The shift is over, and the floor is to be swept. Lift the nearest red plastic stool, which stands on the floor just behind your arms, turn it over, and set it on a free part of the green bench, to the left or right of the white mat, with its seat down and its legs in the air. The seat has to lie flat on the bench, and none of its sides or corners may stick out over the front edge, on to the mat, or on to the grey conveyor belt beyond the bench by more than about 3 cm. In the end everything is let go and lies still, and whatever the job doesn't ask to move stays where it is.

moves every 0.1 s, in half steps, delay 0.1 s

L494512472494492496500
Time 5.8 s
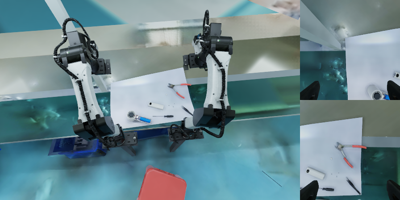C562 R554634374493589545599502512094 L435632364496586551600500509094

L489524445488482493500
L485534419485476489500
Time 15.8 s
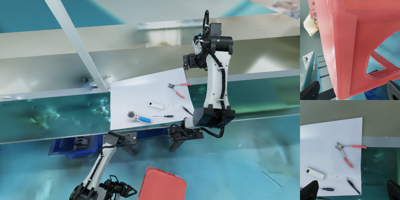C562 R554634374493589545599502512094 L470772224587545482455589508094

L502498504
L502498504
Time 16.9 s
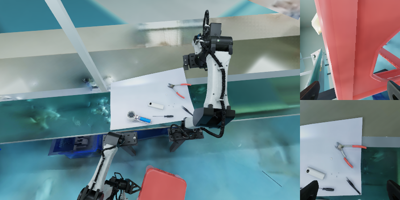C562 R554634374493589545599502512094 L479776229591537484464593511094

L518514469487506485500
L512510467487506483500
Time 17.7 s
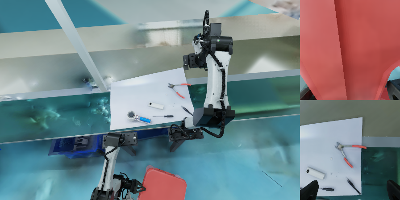C562 R554634374493589545599502512094 L488780227597518481484598509094

L512490467488504495460
L504490468490506501460
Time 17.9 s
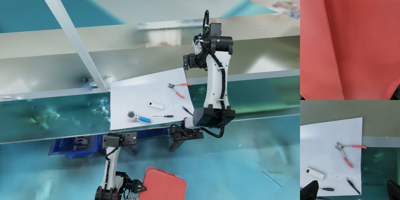C562 R554634374493589545599502512094 L490780227598512482490599507089

L498500472492510508460
L496500474492510508460
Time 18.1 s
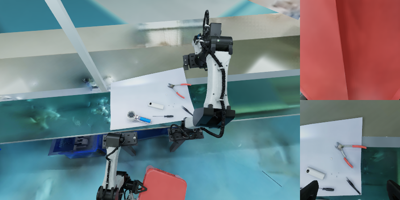C562 R554634374493589545599502512094 L491779227598510483491599507084

L494500472492508508460
L493490455488508507490
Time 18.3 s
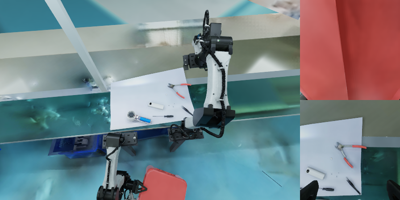C562 R554634374493589545599502512094 L491779227598510482491599507084

L492480439482508507490
L492480439482508507490
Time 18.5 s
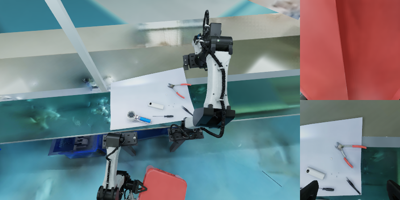C562 R554634374493589545599502512094 L491779227598510482491599507084

L491482443482510507490
L491482443482510507490
L491482443482508507490
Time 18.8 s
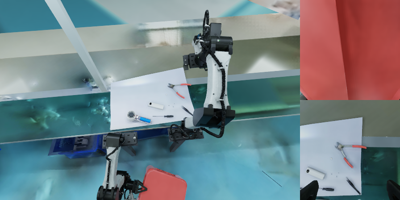C562 R554634374493589545599502512094 L491779227598510482491599507084

L491482445482508507490
L489484445482508507490
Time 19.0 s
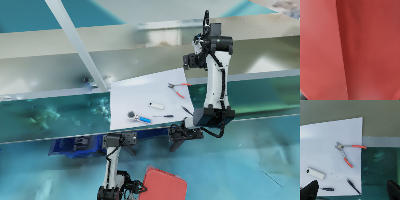C562 R554634374493589545599502512094 L491779226598510482491599507084

L489484445482508507490
L489482445482508507490
L489484447482508507490
L489484445482508507490
L489482445482508507490
L489484447482508507490
L489484445482508507490
L489484447484508507490
L500500500500500500490
hold
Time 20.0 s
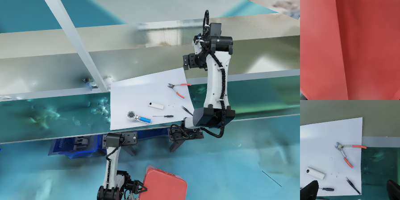C562 R554634374493589545599502512094 L491779227598510482491599507084

hold
L498498494
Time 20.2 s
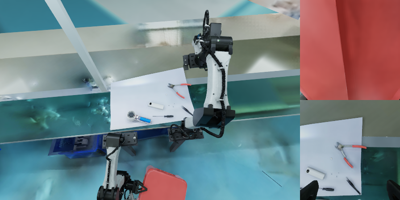C562 R554634374493589545599502512094 L491779227598510482491599507084

L499468484498500506490
L501436476497500510490
L504400468495498516490
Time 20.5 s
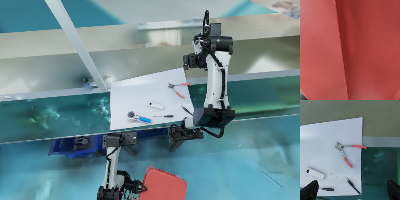C562 R554634374493589545599502512094 L491778227598512483490599507084

L505378454491496517490
L505360454485494519490
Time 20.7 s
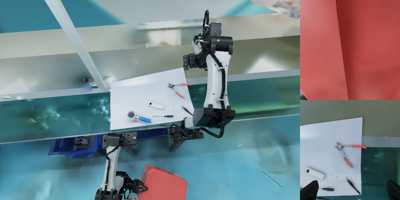C562 R554634374493589545599502512094 L492773227597518483483598511084

L504348460477490517490
L503340478471486516490
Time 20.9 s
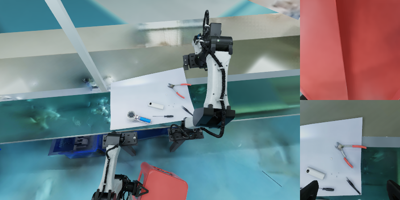C562 R554634374493589545599502512094 L492766226594529483474595515084

L505332490465480514490
L496344502463478516490
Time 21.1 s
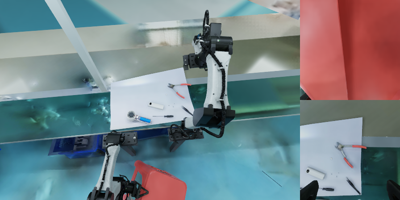C562 R554634374493589545599502512094 L491758226591540485463591516082

L489354509463476516460
L476382507465474518460
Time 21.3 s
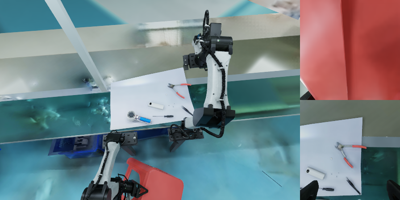C562 R554634374493589545599502512094 L489750229586550488451586514081

L462406504471476522460
L444430501477476525490
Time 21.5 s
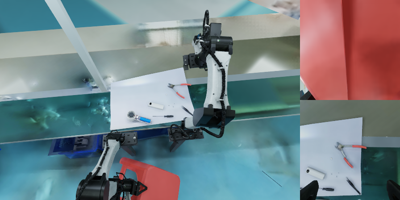C562 R554634374493589545599502512094 L486744232581559493442581510081

L426446500482480529490
L448452493483484515490
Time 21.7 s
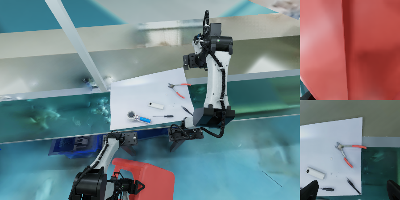C562 R554634374493589545599502512094 L481743234574567496433574506081

L449454489485482515490
L443452485487480515490
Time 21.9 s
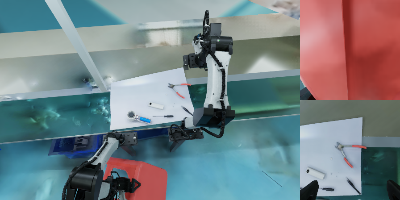C562 R554634374493589545599502512094 L474743236567575499426567505081

L449448477485482511490
L438442472485482513490
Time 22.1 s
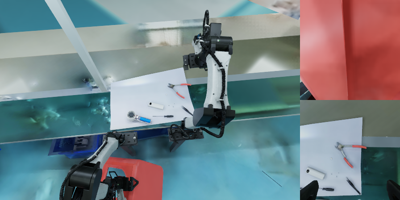C562 R554634374493589545599502512094 L470742238562579504421562503081

L427442474485480517490
L427442480487478517490
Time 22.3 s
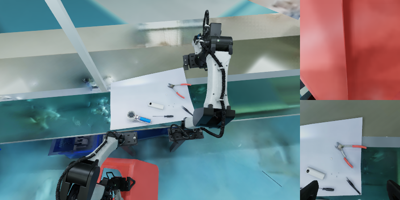C562 R554634374493589545599502512094 L467742238558581506419558501081

L423436487489476519490
L420432495493476522490
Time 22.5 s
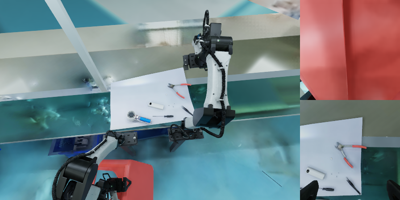C562 R554634374493589545599502512094 L459740237551586508414551495081

L418426501495474524490
L442436499495480516490
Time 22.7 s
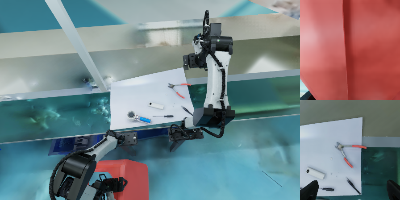C562 R554634374493589545599502512094 L453737238545589510412546491081

L426424502493476522490
L406408502490472529490
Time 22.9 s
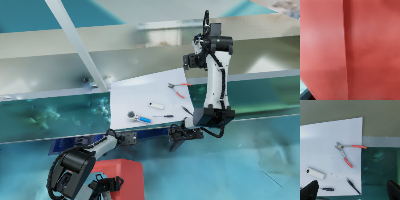C562 R554634374493589545599502512094 L448735239539591512410541487081

L383388505488468537490
L368376504483464545490
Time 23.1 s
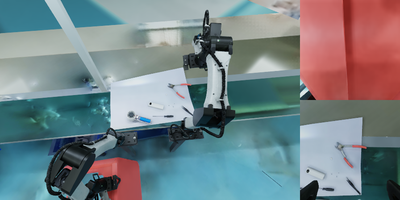C562 R554634374493589545599502512094 L443730240534593513409537481081

L368374502479462551490
L373372507479462553490
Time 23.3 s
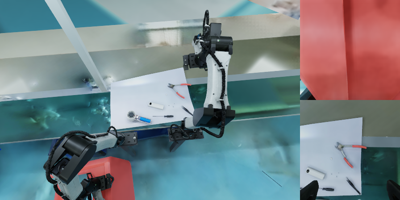C562 R554634374493589545599502512094 L436725241527595512407530476081

L383370511479462553490
L387368511477464555490
